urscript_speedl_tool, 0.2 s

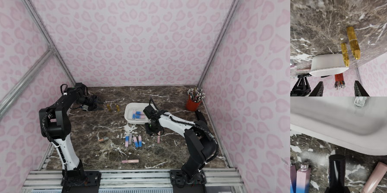R 41 823 376, -17 98 10, 96 15 24, 19. L -307 764 541, 62 76 18, -12 -14 98, 45. Camera 885, 0 77 64, 100 -1 0

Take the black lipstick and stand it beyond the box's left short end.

speedl(in_tool([0.016, -0.067, -0.018, 0.34, -0.05, -0.07]), a=5) # right
rq_move(255) # right
speedl(in_tool([-0.051, -0.064, -0.017, -0.22, -0.08, 0.36]), a=5) # left
rq_move(131) # left
